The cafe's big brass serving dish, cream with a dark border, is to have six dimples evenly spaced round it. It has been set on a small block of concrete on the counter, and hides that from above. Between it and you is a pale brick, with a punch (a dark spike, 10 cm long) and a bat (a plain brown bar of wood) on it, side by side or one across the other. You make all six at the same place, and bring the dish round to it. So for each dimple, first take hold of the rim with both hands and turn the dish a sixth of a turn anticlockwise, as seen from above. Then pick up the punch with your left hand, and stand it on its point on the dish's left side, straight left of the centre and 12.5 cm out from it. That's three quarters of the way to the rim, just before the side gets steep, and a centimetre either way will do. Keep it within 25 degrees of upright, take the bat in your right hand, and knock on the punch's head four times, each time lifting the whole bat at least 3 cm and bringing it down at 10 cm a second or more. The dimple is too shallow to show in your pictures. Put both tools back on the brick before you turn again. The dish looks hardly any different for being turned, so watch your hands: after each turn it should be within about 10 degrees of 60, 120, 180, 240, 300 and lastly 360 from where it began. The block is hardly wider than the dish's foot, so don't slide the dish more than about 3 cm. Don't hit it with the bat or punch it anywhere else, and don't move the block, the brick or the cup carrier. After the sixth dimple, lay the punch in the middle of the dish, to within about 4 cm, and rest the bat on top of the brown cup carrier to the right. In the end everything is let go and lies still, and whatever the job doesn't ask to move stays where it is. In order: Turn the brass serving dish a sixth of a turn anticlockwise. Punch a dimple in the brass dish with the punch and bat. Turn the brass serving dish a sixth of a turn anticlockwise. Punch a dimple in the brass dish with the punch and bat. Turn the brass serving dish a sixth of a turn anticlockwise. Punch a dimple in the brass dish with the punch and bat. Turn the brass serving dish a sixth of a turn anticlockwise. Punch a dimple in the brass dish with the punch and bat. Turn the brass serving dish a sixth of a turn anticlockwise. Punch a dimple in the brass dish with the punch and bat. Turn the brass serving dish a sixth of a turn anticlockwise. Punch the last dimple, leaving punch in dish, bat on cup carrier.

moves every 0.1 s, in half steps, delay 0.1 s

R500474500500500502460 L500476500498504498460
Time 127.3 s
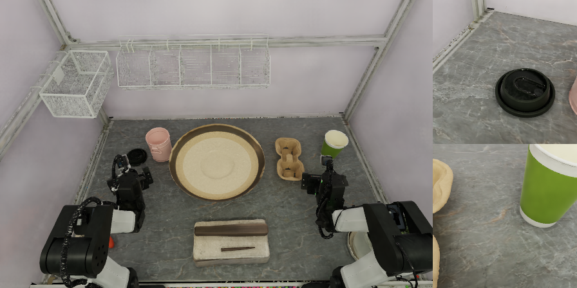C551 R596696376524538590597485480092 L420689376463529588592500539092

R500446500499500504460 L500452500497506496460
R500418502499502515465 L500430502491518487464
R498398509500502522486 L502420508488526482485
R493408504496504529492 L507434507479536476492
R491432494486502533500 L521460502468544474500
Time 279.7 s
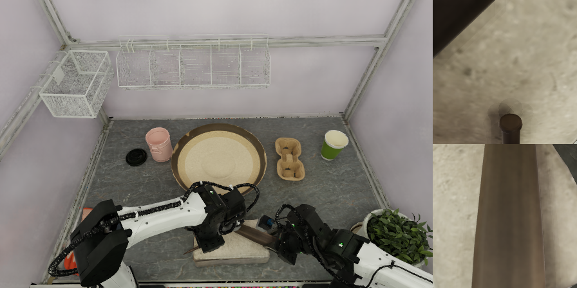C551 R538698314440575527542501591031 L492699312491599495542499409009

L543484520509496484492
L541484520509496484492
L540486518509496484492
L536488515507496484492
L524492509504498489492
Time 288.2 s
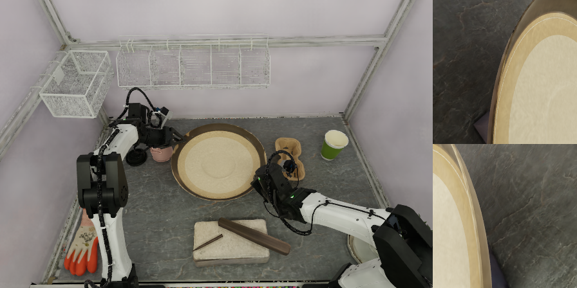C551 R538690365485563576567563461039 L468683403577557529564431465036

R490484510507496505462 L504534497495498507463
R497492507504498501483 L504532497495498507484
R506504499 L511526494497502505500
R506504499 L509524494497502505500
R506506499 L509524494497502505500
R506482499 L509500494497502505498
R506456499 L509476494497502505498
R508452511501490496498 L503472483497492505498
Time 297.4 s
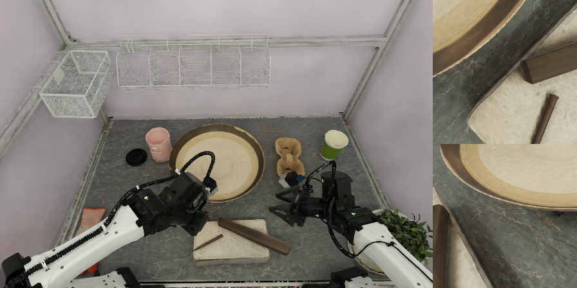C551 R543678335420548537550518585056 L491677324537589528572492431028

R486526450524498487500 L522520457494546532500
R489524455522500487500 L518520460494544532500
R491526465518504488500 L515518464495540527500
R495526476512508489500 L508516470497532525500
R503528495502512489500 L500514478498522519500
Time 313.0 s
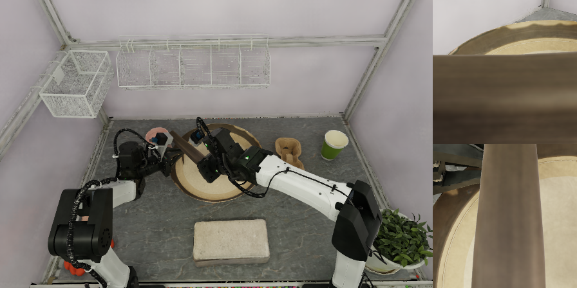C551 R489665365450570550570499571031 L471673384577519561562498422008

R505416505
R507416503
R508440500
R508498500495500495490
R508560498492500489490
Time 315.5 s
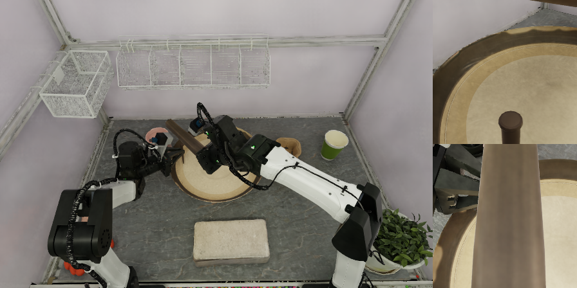C551 R490654365448568551570500571031 L471673384577519561562498422008

R501506504
R499502504
R500500502
hold
hold
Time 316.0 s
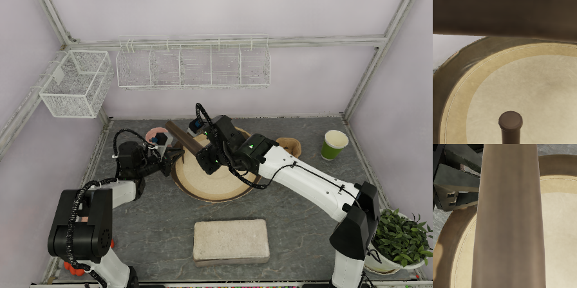C551 R489655365449570550570500571031 L471673384577519561562498422008

hold
R521502482
R539504462
R558506444
R567488436505500505490
R563468438510502510490
R560466441511502512490
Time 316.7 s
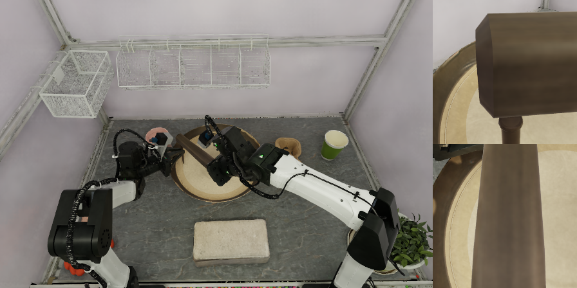C551 R499661357452574547570500571031 L471673384577519561562498422008

R553478440510500510490 L500474500
R551492437507496507490 L500446500
R552502434505492505490 L502420498500500502492
R552506434503488504490 L504394501505500503492
R552508434503486504490 L514380489507504513492
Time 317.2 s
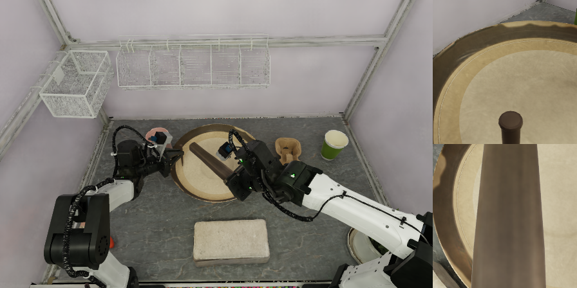C551 R511659346450572548569500573031 L471671382577524559563492422008

R550510433502484502490 L521382471506506521492
R553518430500482500490 L530410447502508528492
R555524428500480498490 L539442431496510531492
R558530425497480495490 L542470424493510534492
R560534425495480493490 L538480425491508535492
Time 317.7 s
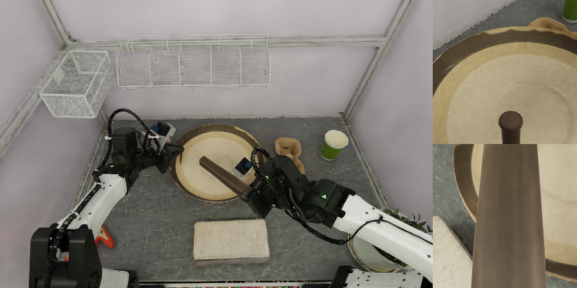C551 R522660333444570544561499579031 L475659372574540554560495421008

R558536425495480493490 L534478428495508534492
R560542425493480493490 L533476428496508533492
R559552427492482491490 L531476433498508533492
R557562429492482491490 L530480435500506533492
R545580440492480491490 L529484439500506533492
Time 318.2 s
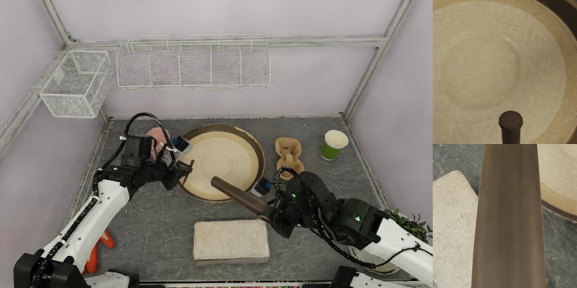C551 R533664320440571538552499585031 L482663354566563541556495417008

R537594452490480490490 L527488442500506531492
R522602467490480492490 L528488445502504530492
R507604476493480493490 L528488445502504528492
R497598484498484498490 L530486447501502526492
R490588490501488504490 L531482451501500524492
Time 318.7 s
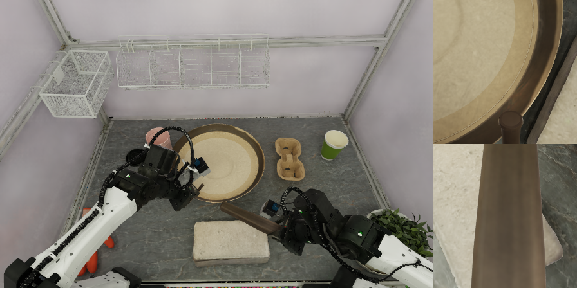C551 R540681315443577529546500589031 L487670339553580529550498413008

R487576496504492507490 L531484453500498522492
R486570501504494509490 L531488453498498523492
R486556503504496509490 L533494453496496523492
R488546502504496509490 L535498452495496524492
R488526500504496507490 L537504452495496524492
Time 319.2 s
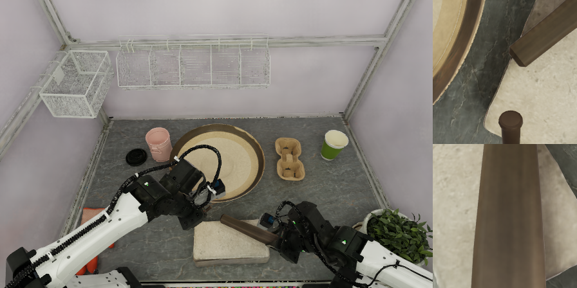C551 R540696314443578527543500590031 L491674324537591519544501410008

R489514498502496508490 L538508454495496524492
R491508496501496506490 L533524469494496522492
R495512493 L527538484494496522492
R498514490 L522546500492496520492
R498516490 L522546506493496518492
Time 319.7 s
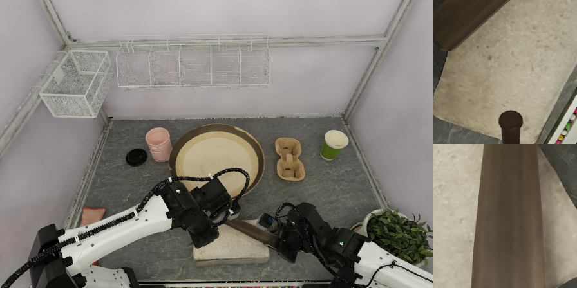C551 R538697315441575529543499590031 L494684313515599507542500409008

R500514492 L520534508496498513492
R499506494 L522528508498498509492
L522522508499500506492
L522520508499500506492
L522516508501500504492
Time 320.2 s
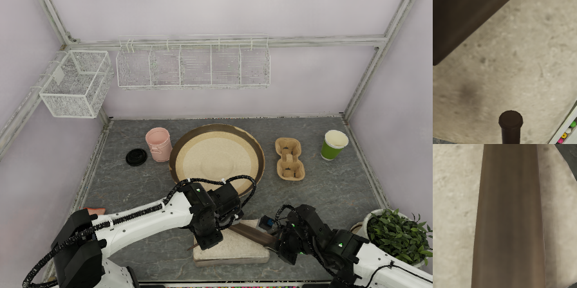C551 R538698314440575527542501591031 L494692313504600500543499410008

L524510509502500502492
L524508509504500501492
L524508509504500501492
L525508511504502499492
L527508511504502499492
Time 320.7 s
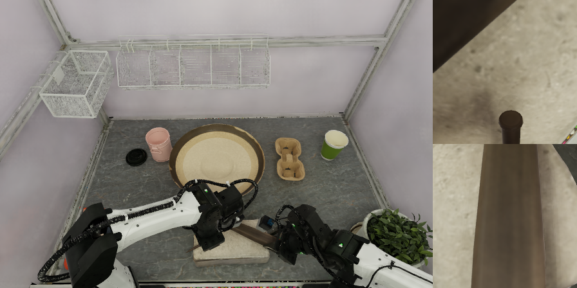C551 R538698314440575527542501591031 L493697313497600497544498410008

L527502511
L527498511505502495492
L527492511507502495492
L527492511507502495492
L527492511507502495492
L527492511507502495492
L525492511507500493492
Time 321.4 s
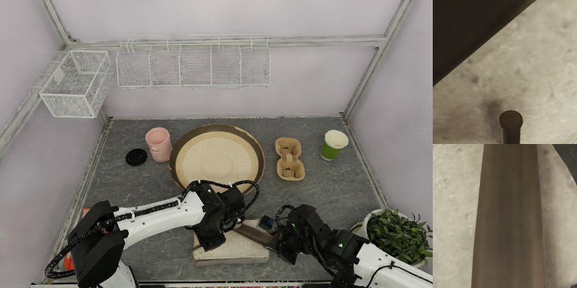C551 R538698314440575527542501591031 L494698313496600497543499410008

L518494509505500495492
L509496506
L505498503
hold
hold
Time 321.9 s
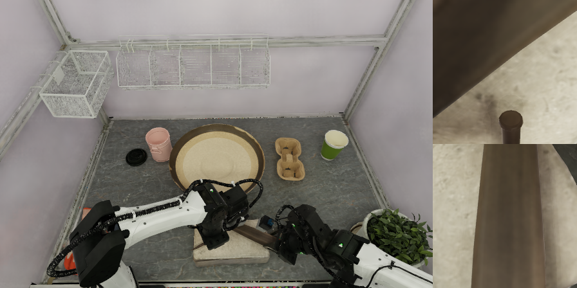C551 R538698314440575527542501591031 L496697315499600499543500410008

hold
R500502500 L498512498
R500504500 L500524498
R502506500 L498524498
R500504502 L493522497
R500502502500500500525 L493514495498500502520
R498498502500500500525 L491510496498500502520
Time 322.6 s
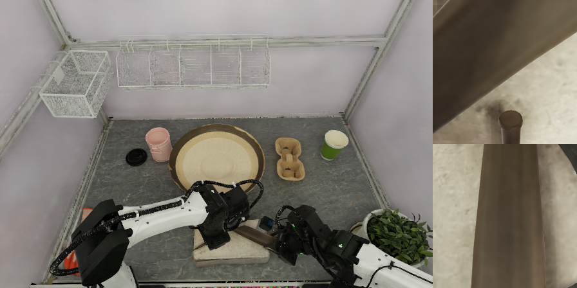C551 R539699314440576527542501591031 L497699315499600499543500410010

R498498500500500500523 L491510494498500502516
L491510494
L491508494
R502504500 L493504497
R502476500 L498474498
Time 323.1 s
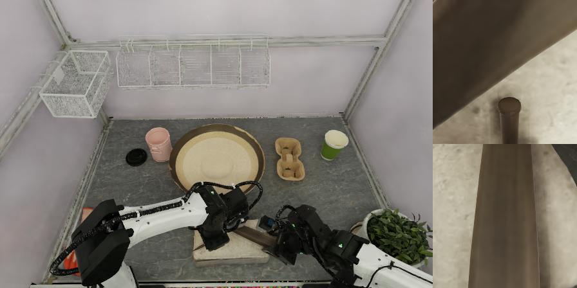C551 R538698314439575527542500591055 L496700314498600499543500410027

R502448500 L500446500
R502432502497514505500 L499422504498494492500
R504438501492528512500 L496406509499490486500
R511460506486540513483 L478410521498484480511
R513474516480548514483 L464418534498480478511
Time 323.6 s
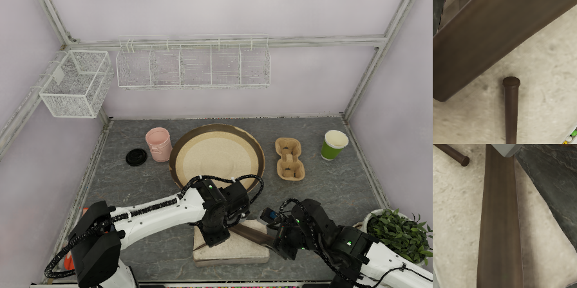C551 R537687315436570532546502589051 L497692316501600500545499411029

R513476532481554516491 L456436546495480476506
R508476541484556520500 L457448549495484475500
R506476550486558521500 L459458551496488472500
R501474557489558525500 L462462553498490470500
R498472562491558528500 L466464554500490467500
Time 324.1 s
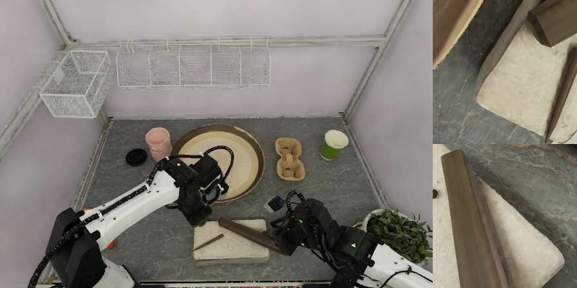C551 R538685321441568544571518568039 L485683328514599498561490421037

R499472566494558530500 L468466555502492467500
R499472567494560530500 L469466557502492467500
R500474569494560530500 L471464561503492465500
R502474571494560530500 L472462565505492464500
R502470571496562531500 L475462566505492464500
